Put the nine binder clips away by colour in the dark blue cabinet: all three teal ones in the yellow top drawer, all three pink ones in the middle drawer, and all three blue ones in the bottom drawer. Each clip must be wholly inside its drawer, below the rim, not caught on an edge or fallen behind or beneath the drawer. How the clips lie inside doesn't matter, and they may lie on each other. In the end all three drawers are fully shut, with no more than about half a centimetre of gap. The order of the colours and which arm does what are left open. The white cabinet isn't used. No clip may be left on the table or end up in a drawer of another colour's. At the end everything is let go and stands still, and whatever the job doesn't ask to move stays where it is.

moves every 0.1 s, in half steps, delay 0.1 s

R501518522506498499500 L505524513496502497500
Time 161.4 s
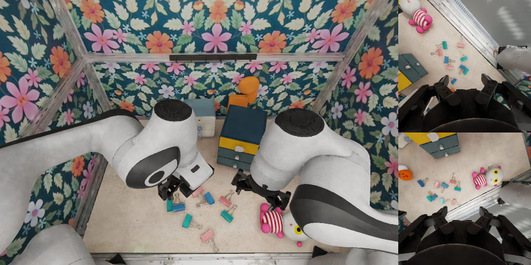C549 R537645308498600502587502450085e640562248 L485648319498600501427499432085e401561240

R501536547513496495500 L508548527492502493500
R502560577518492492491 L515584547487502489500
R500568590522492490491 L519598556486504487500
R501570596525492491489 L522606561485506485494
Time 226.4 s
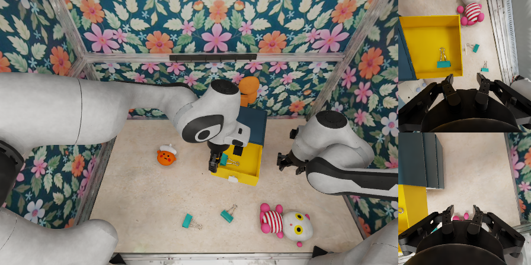C549 R587679351504599512596500471051e630557253 L510660342500600499467499405062e413559287

L432582419502504499500
Re511502503 L442594436502506499500
Re512502505 L446604448
L448608451501504497500e513490482
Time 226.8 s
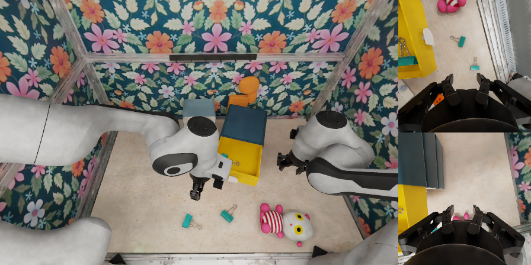C549 R587679351504599512596500471051e631557254 L496678327499600499465499406062e401561286

L449608458e536482482
L451606461502504499500
L465584467502504499505
L475564475502502499505
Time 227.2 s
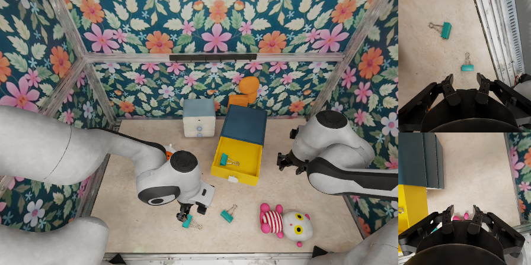C549 R587679351504599512596500470051e632558254 L486700318500600499462499407064e407559284

L488530491
L496510497
L502496503
hold
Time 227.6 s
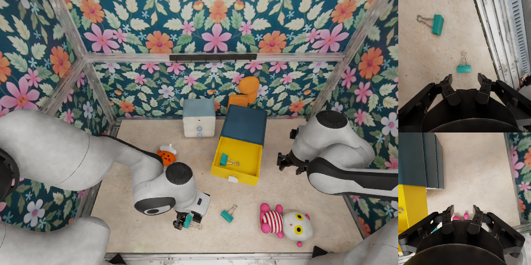C549 R587679351504599512596500470051e632558254 L485703317500600500462500408067e413557284

hold
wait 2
L500524500
L501548502
L502568503
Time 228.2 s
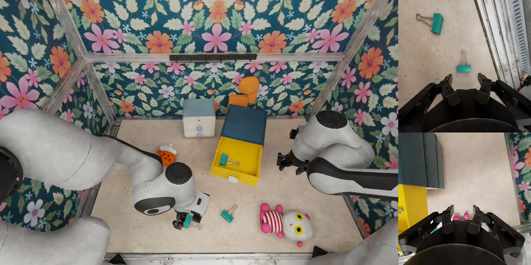C549 R587679351504599512596500471051e632558254 L484708317500600499462499408067e419557284

L507570505
L504562507e554530577
L496568514e527542611
L492564514503500501460e528540599
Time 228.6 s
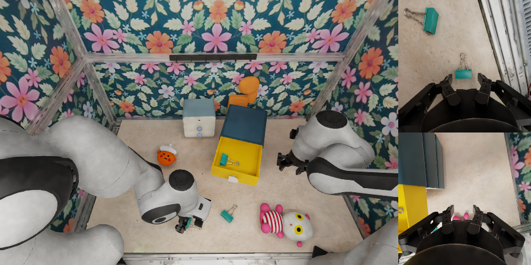C549 R587679351504599512596500471051e632558254 L486714316501600499462499408067e433558286

L488560507504502503460e536534576
L485550506503502505460e536528556
L485538506502500503460e527520540
L500500500500500500460
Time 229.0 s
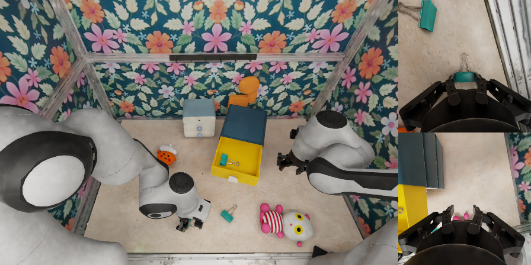C549 R587679351504599512596500471051e632558254 L486718316501600500461500408048e434560294

L500500500500500500460
L500498500498500501460
hold
hold
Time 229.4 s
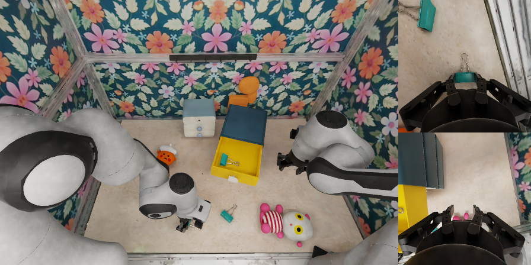C549 R587679351504599512596500471051e632558254 L486718316501600499461500408048e434560294

hold
L503498501502500499514
L501498502502500499514
L501500502500500500514
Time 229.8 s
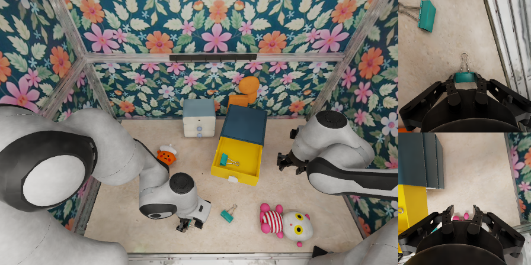C549 R587679351504599512596500471051e632558254 L486718316501600499461500408053e434560294

L498500501500500500510
hold
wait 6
L497506502
L493512504
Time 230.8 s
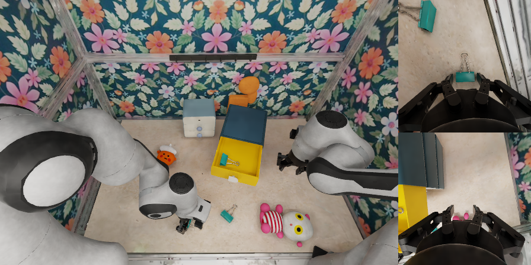C549 R587679351504599512596500471051e632558254 L486718316501600500461500408063e434561295

L493514504501500502500
L496512505
L497506504
L499504503
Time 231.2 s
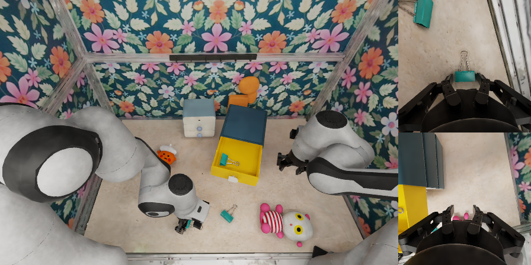C549 R587679351504599512596500471051e632558254 L485721317501600500461500408063e435562297

L499502503500498500460
L501502502500498500460
L500502500500500500460
L501502502500500500460
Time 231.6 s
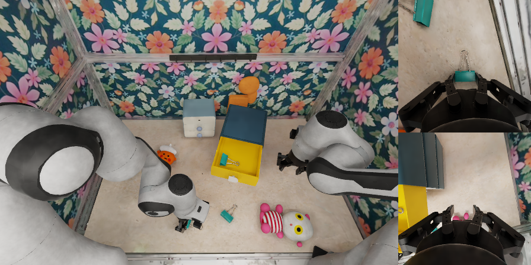C549 R587679351504599512596500471051e632558254 L485721317501600500461500408048e434561296

L501482502500500500460
L502460503500500500460
L512436514501500502460
L524430519
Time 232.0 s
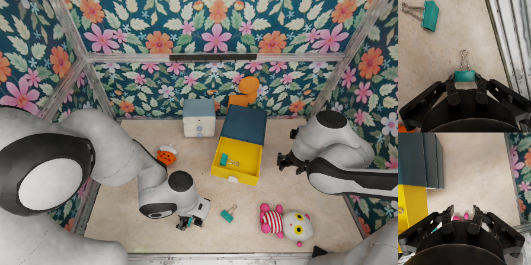C549 R587679351504599512596500471051e632558254 L486715318501600501461501408048e433559291

L540428523e425490480
L540420530e404496501
L533430530e416498501
L521446525e443498493
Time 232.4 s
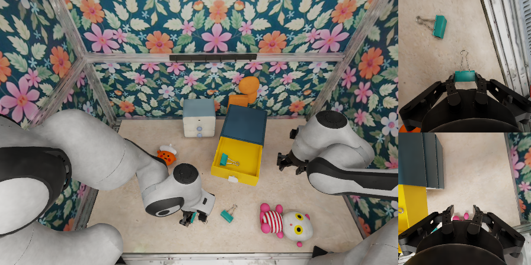C549 R587679351504599512596500471051e632558254 L491707321501600499461500408048e427557286

L507474512e476498493
L497500495
L499504494
hold
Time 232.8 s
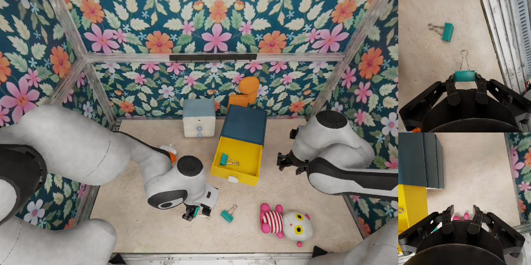C549 R587679351504599512596500471051e632558254 L492703322501600500461500408048e422557286

hold
L510476510501510502490
L521450518501520502490
L539412529500530500490
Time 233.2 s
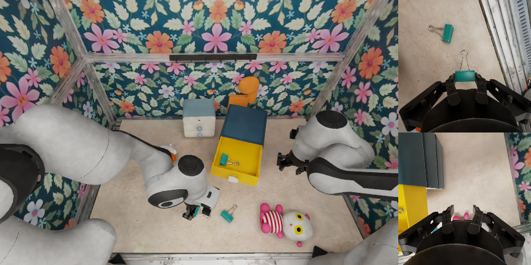C549 R587679351504599512596500471051e632558254 L495699324500600501454501411048e417558287

L542398534498538501490
L547388535498542501490
L551386534499544503490
L557390537498546501490
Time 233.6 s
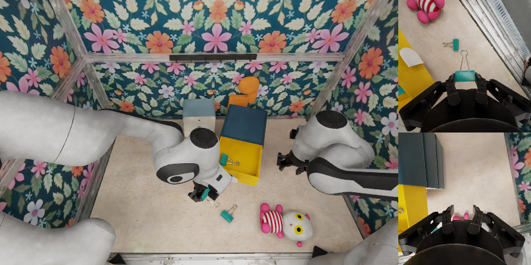C549 R587679351504599512596500471051e632558254 L505676332501600501429502430048e407561291

L560396542499548503490e525498511
L573416560498550501490e564490512
L579436573499552503490
L583470584497548504490
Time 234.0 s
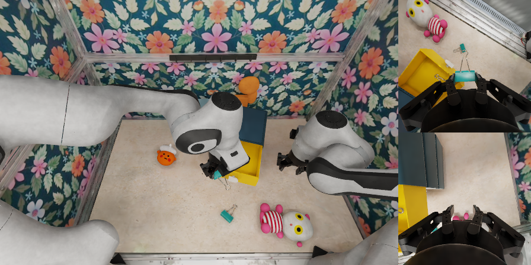C549 R587679351504599512596500471051e632558254 L519658344501600502408502461048e413562294

L552492551497528502490
L549504551497524499490
L534504536497522499490
L559508565498528501490
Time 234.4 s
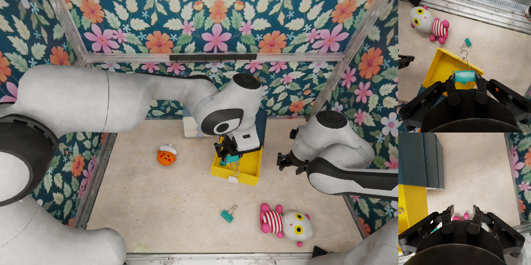C549 R587679351504599512596500471051e632558254 L530657356501600501402502481048e428565302

L573518578499540503490
L568554572498530501490
L540580547497518502490
L509578520501508502490
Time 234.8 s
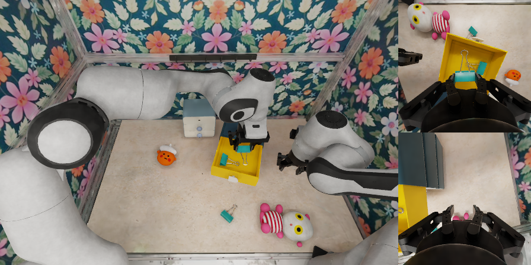C549 R587679351504599512596500471051e632558254 L542667368500600500400500503048e436575317

L506568506
L503558496
L503550496
L503524501499500498514
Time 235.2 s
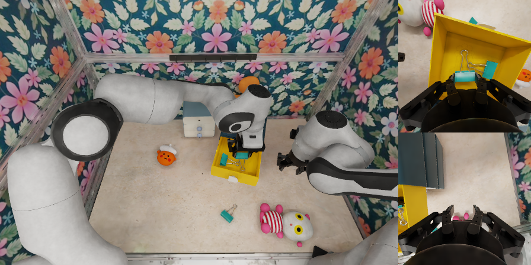C549 R587679351504599512596500471051e632558254 L542680369500600500400500503048e438581322

L502508499499500498514
L500498500500500500514
L499498498500500500509
L500478496
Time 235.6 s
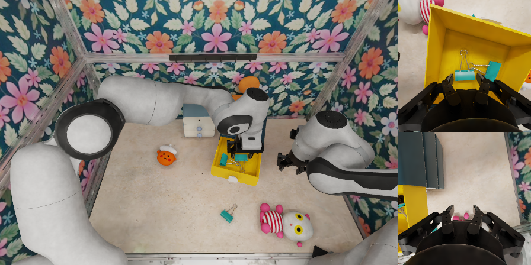C549 R587679351504599512596500471051e632558254 L543681369501600500400501503062e437581322

L500456496
L497420495
L497402495
L483414457498514501500
